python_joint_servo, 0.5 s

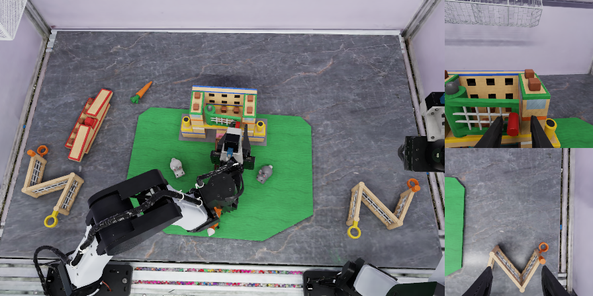R joints -28 75 73 -67 -11 -27, 267 -410 198, 41 0 -91, 1 -100 0, 52. L joints -61 126 51 81 -52 4, 351 -43 124, 99 -15 5, -15 -99 3, 30. Camera -1 -28 863, 38 3 -93, 3 -100 -2
right.servo_j([-0.497, 1.308, 1.280, -1.168, -0.192, -0.477])
right.gripper.move(0.052)
left.servo_j([-1.065, 2.201, 0.895, 1.412, -0.901, 0.061])
left.gripper.move(0.030)

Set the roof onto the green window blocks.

right.gripper.move(0.053)
left.servo_j([-1.113, 2.020, 0.806, 1.279, -0.953, 0.076])
left.gripper.move(0.031)
